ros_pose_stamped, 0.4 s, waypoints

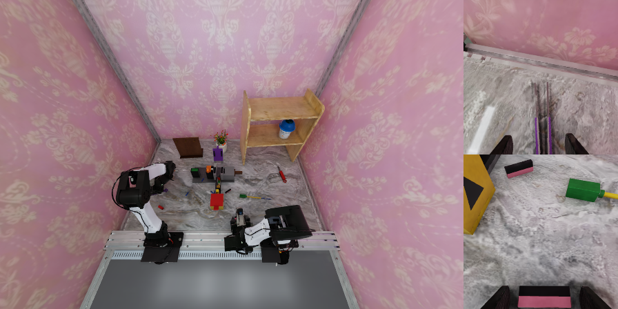R 110 -98 13, 78 13 -61, 16 -99 0, 62. L 261 448 63, -19 74 -65, 97 25 -1, 48. Camera -111 -54 898, 62 0 -79, 0 -100 0
right_pose: {position: {x: 0.1104, y: -0.0982, z: 0.0133}, orientation: {x: -0.894, y: -0.071, z: -0.441, w: 0.038}}
right_gripper: {position: 0.0622}
left_pose: {position: {x: 0.2605, y: 0.4479, z: 0.0634}, orientation: {x: -0.556, y: -0.717, z: -0.255, w: 0.334}}
left_gripper: {position: 0.0478}

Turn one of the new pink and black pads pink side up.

right_pose: {position: {x: 0.1104, y: -0.0981, z: 0.0133}, orientation: {x: -0.894, y: -0.071, z: -0.442, w: 0.038}}
right_gripper: {position: 0.0604}
left_pose: {position: {x: 0.2623, y: 0.4481, z: 0.0614}, orientation: {x: -0.556, y: -0.718, z: -0.255, w: 0.332}}
left_gripper: {position: 0.0476}
